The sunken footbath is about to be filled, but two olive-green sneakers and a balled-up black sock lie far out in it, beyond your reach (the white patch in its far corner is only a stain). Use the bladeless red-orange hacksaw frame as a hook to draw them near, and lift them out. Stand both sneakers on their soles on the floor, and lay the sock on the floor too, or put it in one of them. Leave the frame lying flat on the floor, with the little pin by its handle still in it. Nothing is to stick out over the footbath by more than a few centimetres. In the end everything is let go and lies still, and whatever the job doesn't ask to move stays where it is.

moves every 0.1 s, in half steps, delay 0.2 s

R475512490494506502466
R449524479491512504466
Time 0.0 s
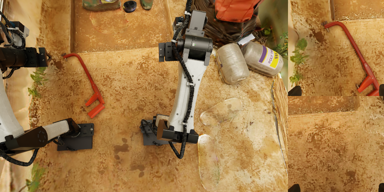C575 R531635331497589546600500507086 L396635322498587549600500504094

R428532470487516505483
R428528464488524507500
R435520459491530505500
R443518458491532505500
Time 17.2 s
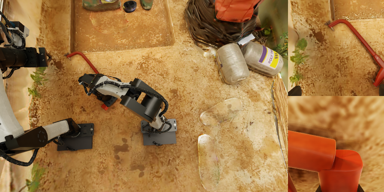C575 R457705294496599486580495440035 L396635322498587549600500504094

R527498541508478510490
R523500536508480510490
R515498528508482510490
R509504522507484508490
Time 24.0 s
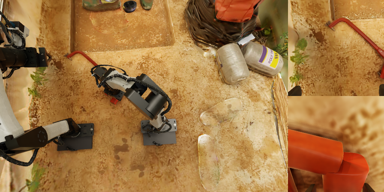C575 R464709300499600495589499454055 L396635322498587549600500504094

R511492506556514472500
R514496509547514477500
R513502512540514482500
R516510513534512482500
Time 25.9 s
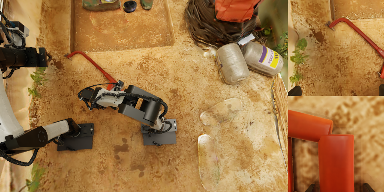C575 R464709298517594530586501448055 L396635322498587549600500504094

R507504502504500494500
R507504502504500494500
R507504502504500494500
R507504502504500494500
R504504500504500494500
R504502500
hold
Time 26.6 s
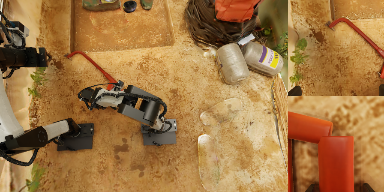C575 R464710299518593531586501448055 L396635322498587549600500504094

hold
hold
hold
R502500499499500498460
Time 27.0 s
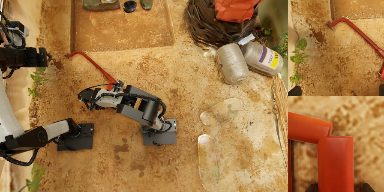C575 R464710299519593532586501448055 L396635322498587549600500504094

R502500499499500498460
R503500497499500498464
R505500496497500499465
R505500496497500499465
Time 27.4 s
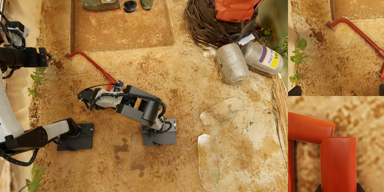C575 R464710299518593533586501448036 L396635322498587549600500504094

R505500496497500499465
R505500496
R503500497
R503500497
R505500496
R505500496
R503500497
R503500497
R505500496
R505500496
R505500496
R503500497
R503500497
R503500497
R503500497
R503500497
R503500497
R503500497
R503500497
R503500497
R503500497
R503500497
R503500497
R504500499
R503500497
R503500497
R496464506505500502490
R490430513512500504490
R486398525519502505490
R482372537527502509490
R487366565534502510490
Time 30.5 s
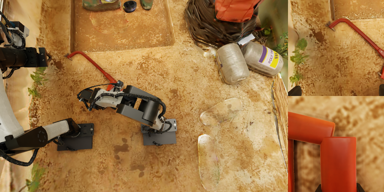C575 R465705298522592531586497449036 L396635322498587549600500504094

R491366594543502511490
R505380612545500506490
R518392622548500501490
R520402617545498500490
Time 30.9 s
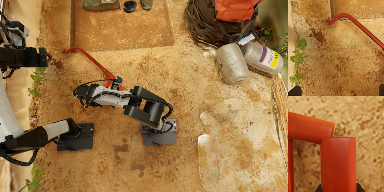C575 R467695305523590536585499448036 L396635322498587549600500504094

R517404616545496500490
R516404618546496502490
R518400624548496501490
R505406607547496505490
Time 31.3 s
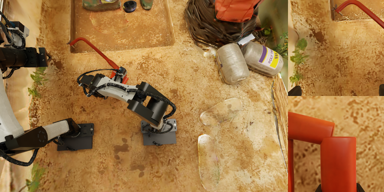C575 R474691314530587540585494448036 L396635322498587549600500504094

R502404611550496506490
R502402620552496508490
R506398631554496507490
R496402617554500511490
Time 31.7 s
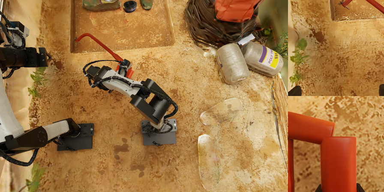C575 R482689324537583543586487451036 L396635322498587549600500504094

R483404599553500514490
R485400605556498512490
R495396620557498510490
R492398612556502512490
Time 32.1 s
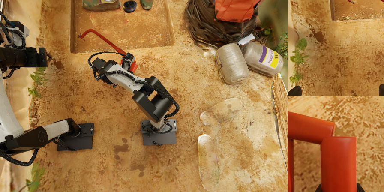C575 R485687331539580546587485453036 L396635322498587549600500504094

R505394623559504509490
R491398602556502512490
R482402593555502515490
R491396604558502512490
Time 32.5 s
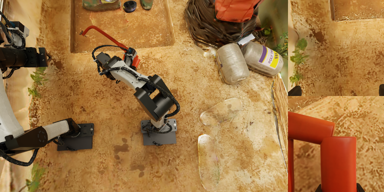C575 R489685337541577549587483453036 L396635322498587549600500504094

R505390623561504508490
R503392617560506511490
R494394599558508512490
R494392605559506509490
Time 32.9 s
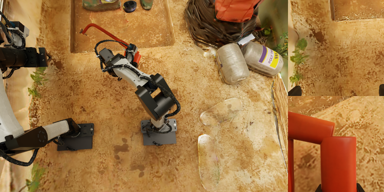C575 R494684344543574552587482454036 L396635322498587549600500504094

R488394601558504512490
R499390618561506508490
R499394608559508509490
R509388621562508506490
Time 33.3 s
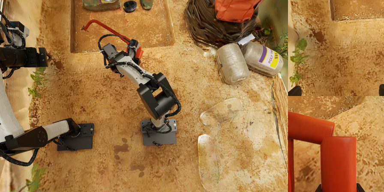C575 R496681349543571556588481456036 L396635322498587549600500504094

R498396606559508509490
R505392618560508506490
R500396605559510507490
R495398598557510510490
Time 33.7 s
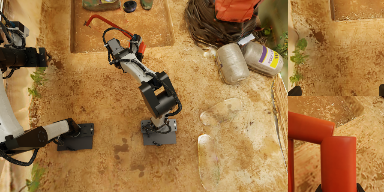C575 R499679356545567559588480456036 L396635322498587549600500504094

R504392608560510506490
R499394601559510509490
R512386618564510505490
R507388605563510508490
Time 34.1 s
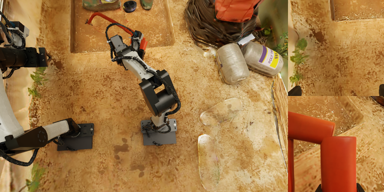C575 R501679361546565561588478457036 L396635322498587549600500504094

R498390593560510511490
R506382603564510509490
R501384596562512510490
R501386590561512513490
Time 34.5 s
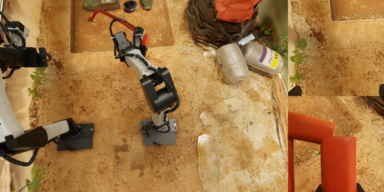C575 R503678365547562563588477458036 L396635322498587549600500504094

R497386581561514513490
R506380598564512509490
R507382596562512510490
R505382590563514512490
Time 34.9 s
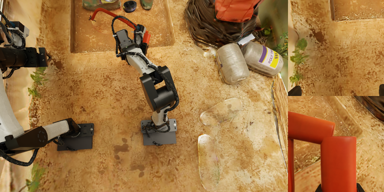C575 R505677369548560565588475459036 L396635322498587549600500504094

R513374600566512511490
R507374594565512511490
R502376587563512514490
R513370600566512511490
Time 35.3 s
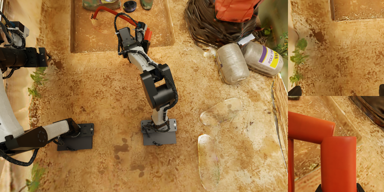C575 R508677374549557566587473458036 L396635322498587549600500504094

R508372591565512511490
R506374586565512513490
R503374574563512514490
R512366592566512511490
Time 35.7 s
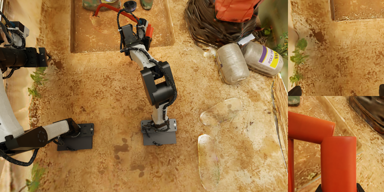C575 R510676378550554568587472458036 L396635322498587549600500504094

R511370590567512512490
R511372584565512513490
R505374567564512516490
R510364586567510512490
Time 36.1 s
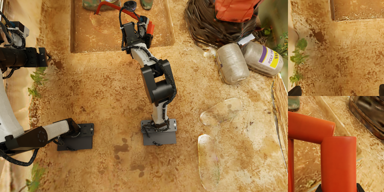C575 R512675382551552569586471458036 L396635322498587549600500504094

R509366584567512512490
R508368581566512515490
R505370567564512516490
R514362585567510512490
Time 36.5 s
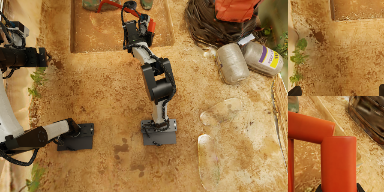C575 R513675386551550570586470458036 L396635322498587549600500504094

R511362584568510514490
R509362578568510514490
R504364565567510517490
R497366559565510518490
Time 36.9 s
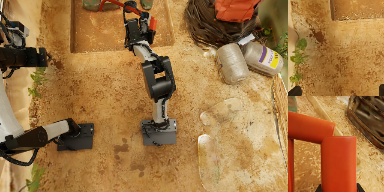C575 R516674389553547571585469458036 L396635322498587549600500504094

R498366561565510518490
R497368559565510518490
R497368559565510518490
R513360583568510514490
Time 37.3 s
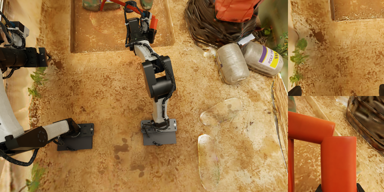C575 R516674389553547571585468458036 L396635322498587549600500504094

R512360581568510514490
R510362575569510516490
R506364560567508517490
R498364555565508518490
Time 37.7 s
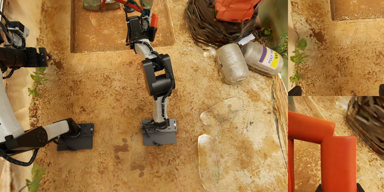C575 R518674393554545572584468457036 L396635322498587549600500504094

R495366553565508518490
R511360577568506514490
R511360577568508514490
R509360572569508516490
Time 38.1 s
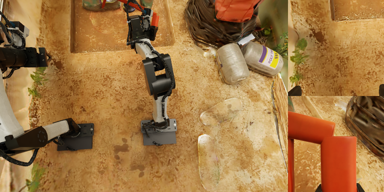C575 R518673395554543572584467457036 L396635322498587549600500504094

R505360558567508517490
R499358552567506519490
R497360553567506519490
R498362550566506520490
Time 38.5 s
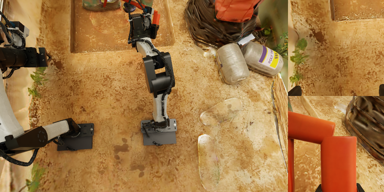C575 R519673397554542573584466457036 L396635322498587549600500504094

R498362550566508520490
R497364548566508520490
R497364548566508520490
R497364548566508520490
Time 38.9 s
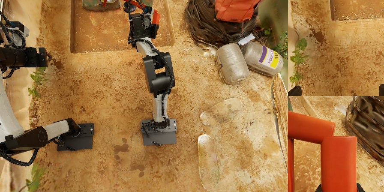C575 R519672397554542573584467457036 L396635322498587549600500504094

R497364548566508520490
R499364548566508520490
R512360568568506514490
R518374568563506512490
R526386573559506507490
R527402569553504505490
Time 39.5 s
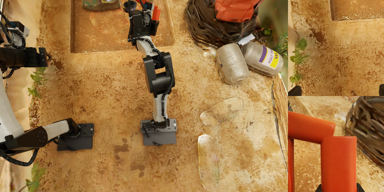C575 R520665402554535577584473453036 L396635322498587549600500504094

R521410565550502502490
R514410559548500503490
R508404555549498505490
R504398550552498506490
